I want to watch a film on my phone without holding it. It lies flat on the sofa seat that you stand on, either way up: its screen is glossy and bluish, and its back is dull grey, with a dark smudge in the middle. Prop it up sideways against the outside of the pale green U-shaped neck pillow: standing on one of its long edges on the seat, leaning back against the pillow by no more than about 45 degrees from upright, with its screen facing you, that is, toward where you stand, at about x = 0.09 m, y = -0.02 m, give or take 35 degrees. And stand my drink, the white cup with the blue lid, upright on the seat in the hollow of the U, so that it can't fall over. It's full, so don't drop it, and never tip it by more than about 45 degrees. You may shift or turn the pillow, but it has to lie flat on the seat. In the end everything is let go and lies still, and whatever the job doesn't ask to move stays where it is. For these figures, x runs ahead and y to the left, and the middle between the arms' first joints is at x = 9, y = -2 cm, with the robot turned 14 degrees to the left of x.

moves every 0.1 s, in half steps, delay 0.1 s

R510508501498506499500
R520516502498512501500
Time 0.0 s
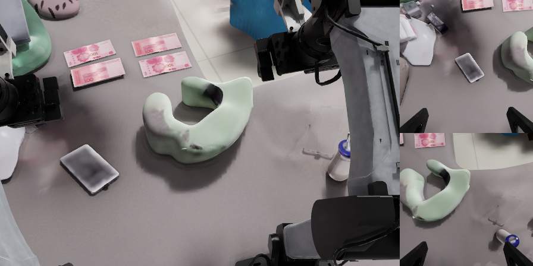C555 R544606360491588547598499521095 L435606333489588546597500523095

R548540501493530502500
R572556502491544504500
R595570496491560504500
R604574493491568502500
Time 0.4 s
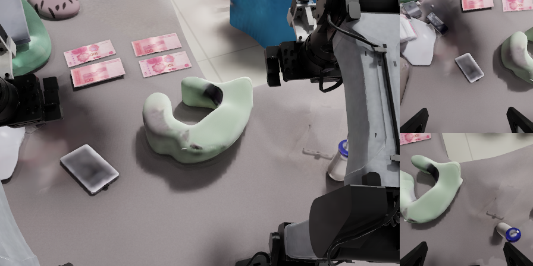C555 R554615360497591541600502502095 L435606333489588546597500523095

R605576483493570502500
R602572478496570501500
R601574467496570501500
R600576458496572499500
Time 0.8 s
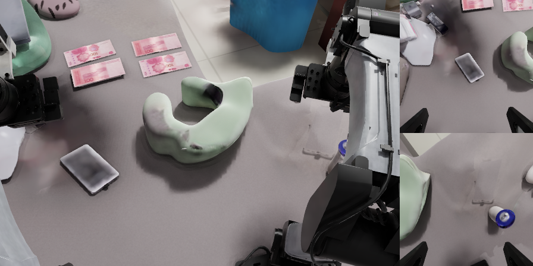C555 R570630355509595531594502466095 L435606333489588546597500523095

R591574451496570499500
R581568451497566497500
R561546463499550496500
R545528474501536496500
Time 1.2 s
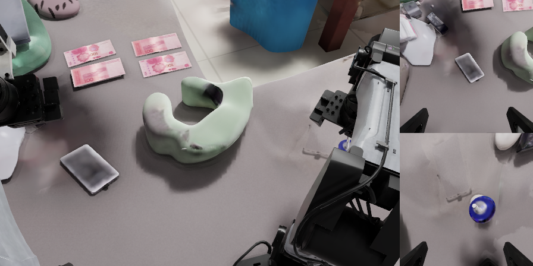C555 R581642347516596522579500439095 L435606333489588546597500523095

R526510489504522495500
R516502494504512495500
R507498496503506497500
R506496495503504497500
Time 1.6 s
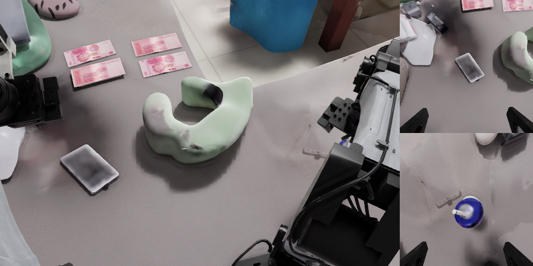C555 R585645345519596520572500431095 L435606333489588546597500523095

R504498493
R504498493
R504500495
R503500497
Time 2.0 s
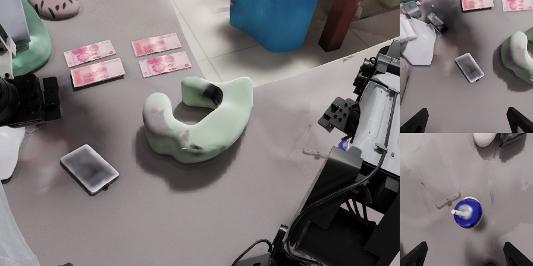C555 R586644345520596521572500430095 L435606333489588546597500523095

hold
hold
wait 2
R502514501
R504528501498502499500
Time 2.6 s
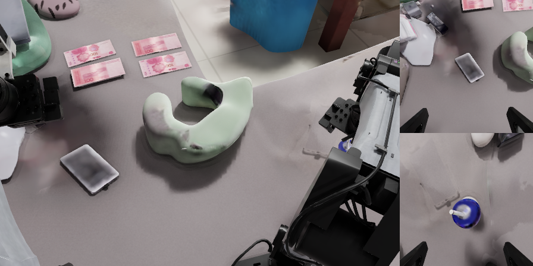C555 R586645345521596521571500430095 L435606333489588546597500523095

R511560505
R519584514
R524596524
R528594533
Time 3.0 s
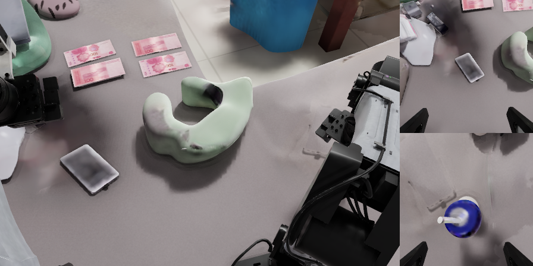C555 R587657343520597517570499428095 L435606333489588546597500523095

R525564534505498497500
R522538531507496496500
R517514526507496496500
R510508517505496497500
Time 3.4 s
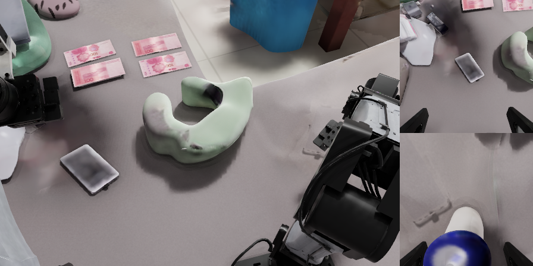C555 R590665347521596519569499428095 L435606333489588546597500523095

R503508511
R499510504
R497510503498494501500
R496510501497494503500
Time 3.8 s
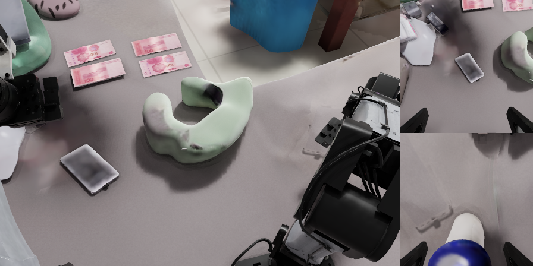C555 R591665348522595521569500428095 L435606333489588546597500523095

R496510501497496503500
R496506501
R498502501
hold
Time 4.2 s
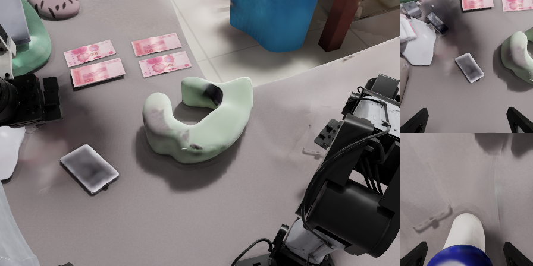C555 R591666348521596520570499429095 L435606333489588546597500523095

hold
R499500502500500500460
R499500502500500500460
R500500500500500500460
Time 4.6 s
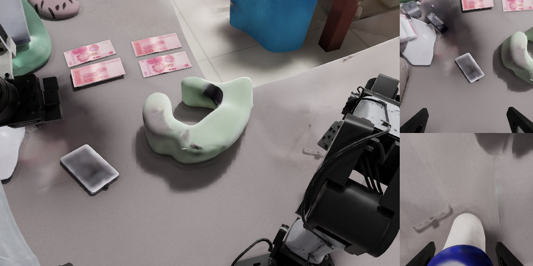C555 R591666348521596520570499429055 L435606333489588546597500523095

R499498502500500500460
R499498502500500500460
R498498501502500501460
R498498501501500502460
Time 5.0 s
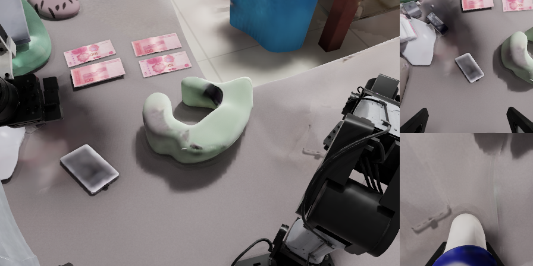C555 R591666347522596519570498429045 L435606333489588546597500523095

R498498501501500502460
R495492503
R495486503
R488466505501496502490
R483446508500492500490
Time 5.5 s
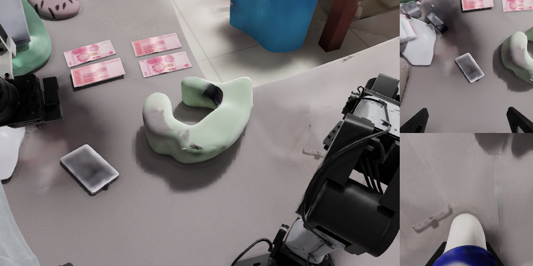C555 R590666347520596519571499429045 L435606333489588546597500523095

R470422516501484496490
R454408522503474497490
R428404525501462496490
R412406524499454498490
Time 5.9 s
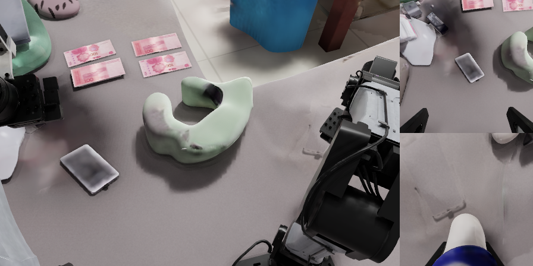C555 R584654353518596524578501438045 L435606333489588546597500523095

R401416525497448497490
R402424524497448497490
R397434524497446497490
R394442528497444497490
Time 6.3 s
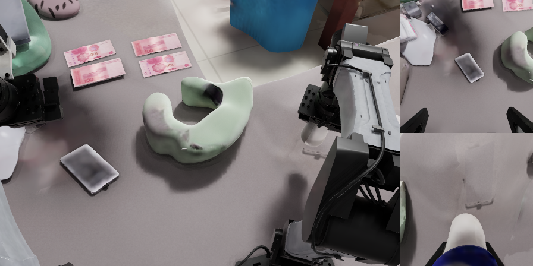C555 R567642359510595528593501464045 L435606333489588546597500523095

R393454531497442497490
R397466533495444496490
R396474534497442497490
R393476538499440498490
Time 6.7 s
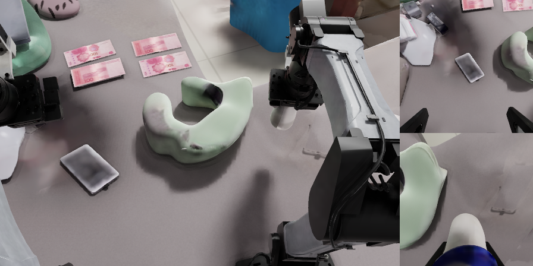C555 R550637365501596529600501491045 L435606333489588546597500523095

R395480538501440496490
R399482539501440496490
R394486542501438496490
R389486545503436497490
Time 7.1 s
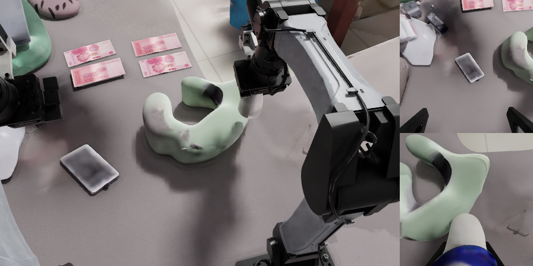C555 R530635373491596527596501527045 L435606333489588546597500523095

R387490546502436499490
R388490542502436499490
R400492538502440499490
R409492532502444499490
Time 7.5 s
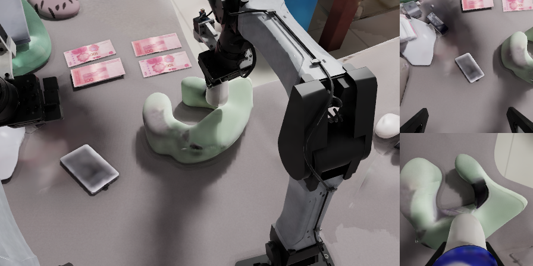C555 R511634381482596523583501556045 L435606333489588546597500523095

R434494518501456498490
R455494510501468498490
R479496500501480498490
R492494498501488498490
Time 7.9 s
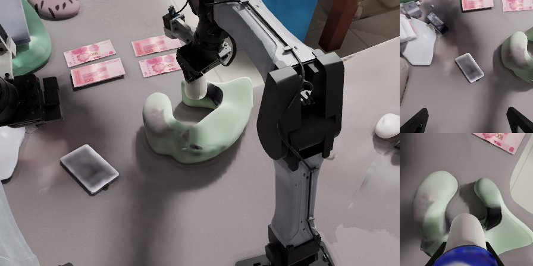C555 R502634385478596520571501570045 L435606333489588546597500523095

R497494497501494498490
R498494499
R496494499
R498494501
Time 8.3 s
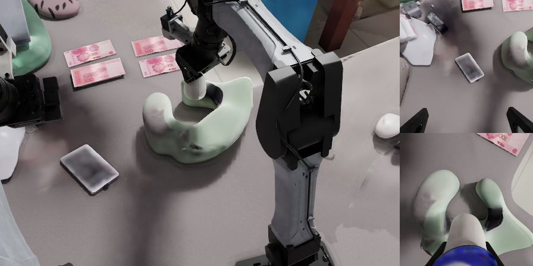C555 R502634384478596519570501571045 L435606333489588546597500523095

R498496501
hold
hold
hold
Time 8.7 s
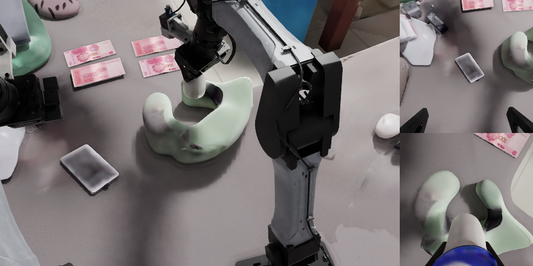C555 R502634384478596519569501572045 L435606333489588546597500523095

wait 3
R499510504
R496520505
R493550508
R493578510499500498490
R495608509
R496616513
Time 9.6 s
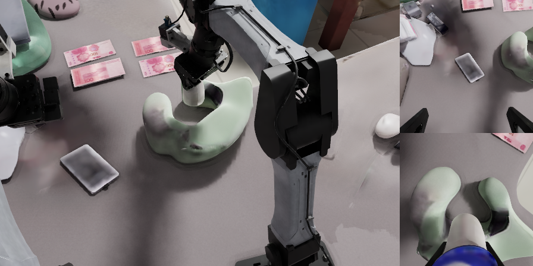C555 R501641384479596517569502573045 L435606333489588546597500523095

R496616515508502500490
R494604519512502503490
R493578525513502504490
R493562525512502503490
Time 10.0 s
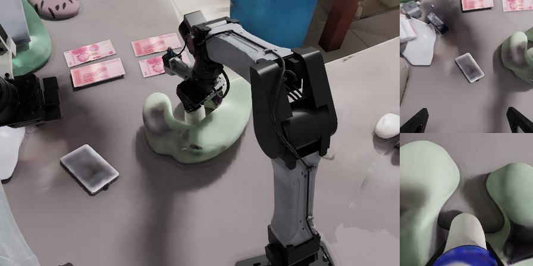C555 R501662382480597515569503573045 L435606333489588546597500523095

R495542524512502503490
R497532516508502502490
R501520511506502502490
R502516507
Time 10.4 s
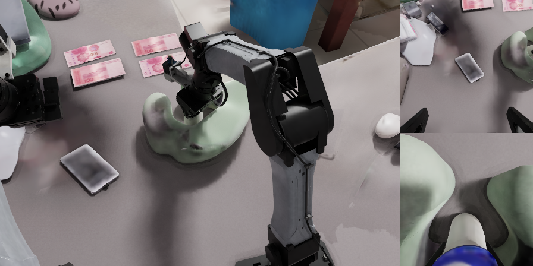C555 R500666384479596518569502573045 L435606333489588546597500523095

R503516505
R504516501
R504516499
R507516498
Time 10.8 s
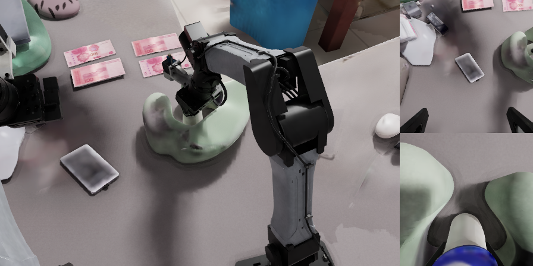C555 R500666385478596519569501573045 L435606333489588546597500523095

R505516497
R505516497
R505516497499502498529 L498510506499498498500
R505516497499502498529 L497520512495494494500
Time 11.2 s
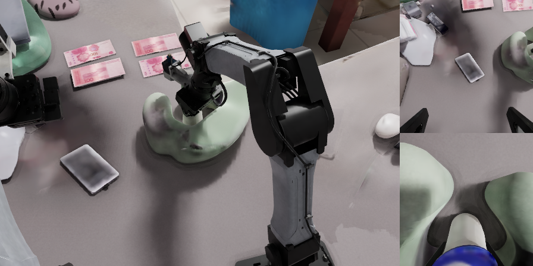C555 R500666385478596520568501573047 L435606333489588546597500523095

R507516498499502498525 L494548527489486488500
R505510497 L492574541484480485500
R504494499 L495610555477470479500
R504480499 L495628561474462476500
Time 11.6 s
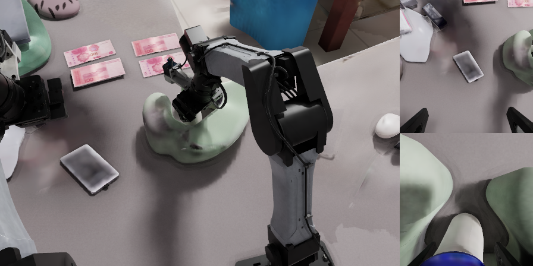C555 R500668385479596519569501573072 L435616338493592538595495530095

R506452495 L496636557473456478500
R508424494 L500636552474454482500
R504382493503504505500 L505634539473452486500
R503352488505504512500 L508632531474452488500
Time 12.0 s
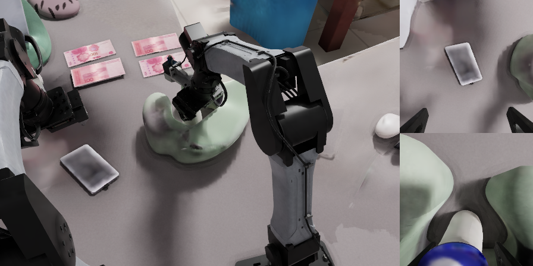C555 R501663385480596518569501573072 L436639346499598520587491549095

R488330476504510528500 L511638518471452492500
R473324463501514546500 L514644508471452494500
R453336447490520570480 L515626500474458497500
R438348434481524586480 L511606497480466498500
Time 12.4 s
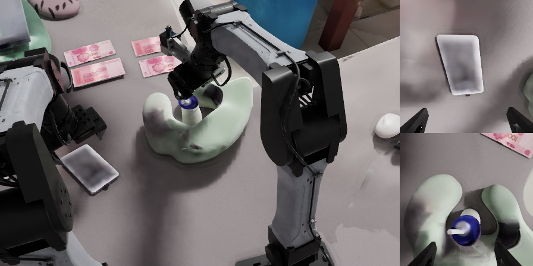C555 R497641383465591523572510569064 L439661348501600504575496566095

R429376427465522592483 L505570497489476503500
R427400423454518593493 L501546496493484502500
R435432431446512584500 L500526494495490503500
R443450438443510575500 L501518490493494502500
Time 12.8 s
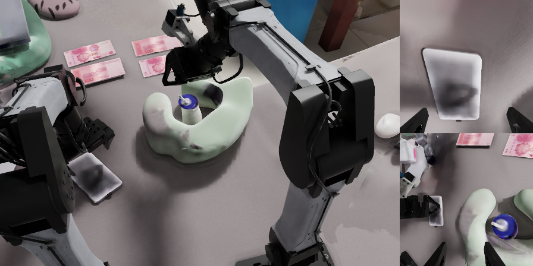C555 R488629373434574514568550554047 L439669349501600503568497573095

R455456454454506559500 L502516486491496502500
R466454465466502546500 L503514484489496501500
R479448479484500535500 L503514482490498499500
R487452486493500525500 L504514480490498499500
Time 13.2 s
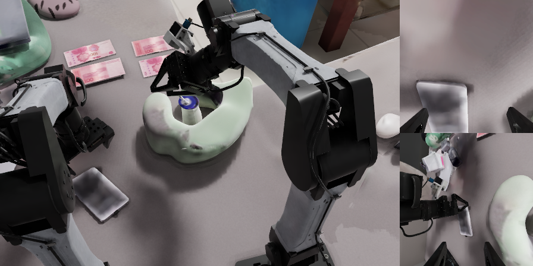C555 R483629368421561501557573537047 L439669349500600503567498574095

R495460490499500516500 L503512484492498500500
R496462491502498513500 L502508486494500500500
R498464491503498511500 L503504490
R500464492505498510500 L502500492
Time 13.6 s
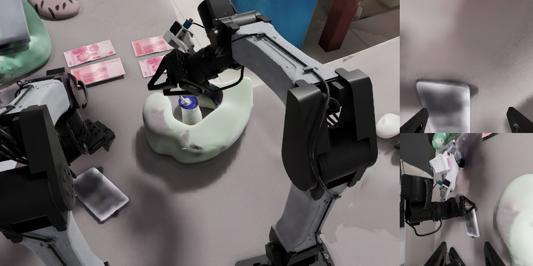C555 R482628368418558500554576535047 L439671348500600501567500574095

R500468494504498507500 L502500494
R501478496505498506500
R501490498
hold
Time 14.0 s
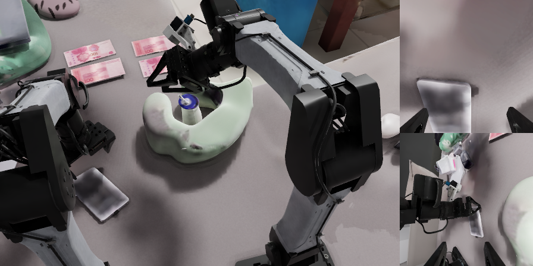C555 R482624367416555501551578537047 L440671347500600500567500574095

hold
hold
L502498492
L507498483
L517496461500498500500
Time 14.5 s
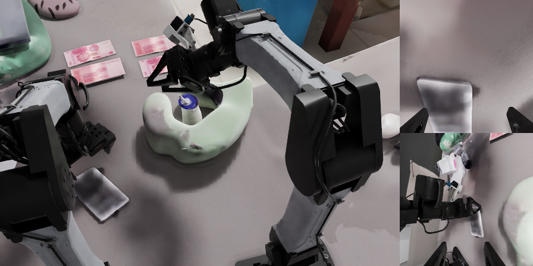C555 R482624367416555501551578537047 L440672345501600497567501574095

L525488449
L530480440508496502500
L530476440512496503500
L522480459512496503500
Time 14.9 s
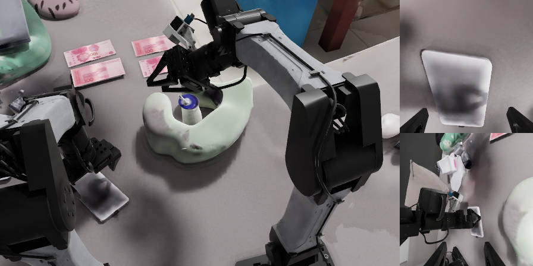C555 R482624367416555501551578537047 L445672333501600494567503574095

L515484475512496503500
L505488497510496503500
L500490506510498503500
L496490513510498503500
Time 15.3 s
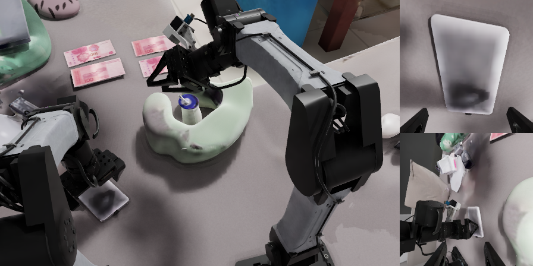C555 R482624367416555501551577538047 L448672328501600495566503575095

L498490514510498503500
L499490512510498501500
L499490512508498500500
L497490510508500502500
L498492508
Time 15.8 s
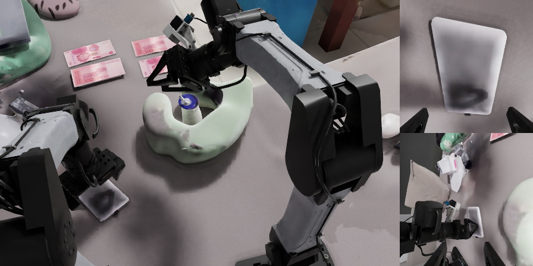C555 R482624367416555501551577538047 L447671329500600497566502575095

L498494506
L499498504
hold
hold
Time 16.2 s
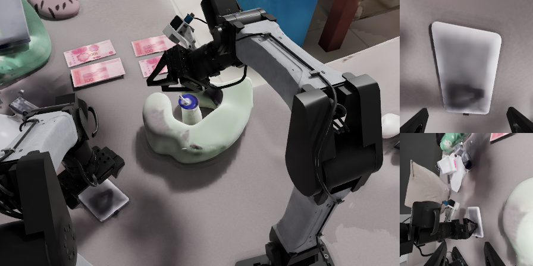C555 R482624367416555501551577538047 L447670330500600499566501575095

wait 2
L500506500
L500512500
L500514500
L501520496
L501522496
L502522494
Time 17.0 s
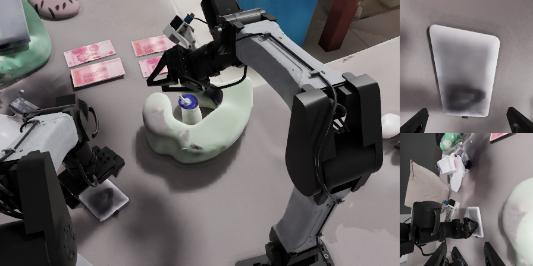C555 R482624367416555501551577538047 L447672330500600501566500575095

L501524496
L501528496
L502528494
L502530494
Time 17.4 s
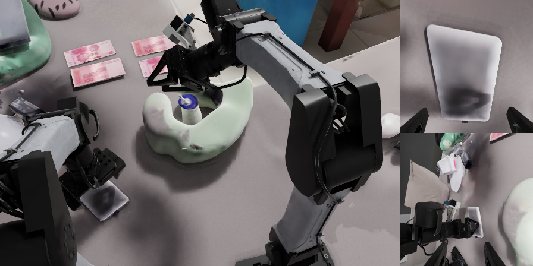C555 R482624367416555501551577538047 L447673330499600501566499575095

L502530494
L501530496
L501530496
L501530496
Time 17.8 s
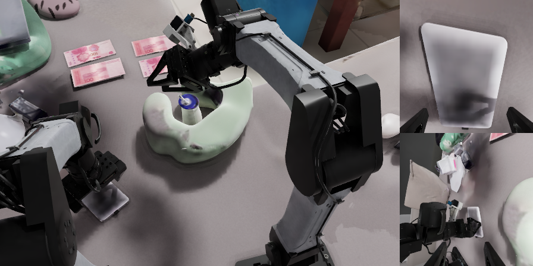C555 R482624367416555501551577538047 L447676330499600501566499575095

L502528494
L502530494
L502530494
L502532494
